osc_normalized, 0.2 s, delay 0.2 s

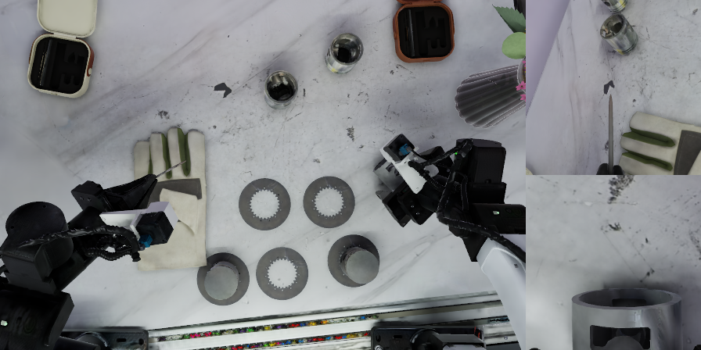R 307 -251 37, 29 32 -90, 69 -72 -4, 85. L 296 164 193, 62 -56 -55, -78 -33 -53, 2. Camera 274 12 865, 5 -2 -100, -1 -100 2

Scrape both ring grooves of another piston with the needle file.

[-0.009, -0.021, -0.002, 0.245, -0.312, 0.013, -0.83, 0.000, 0.000, 0.000, 0.000, 0.000, 0.000, 1.00]
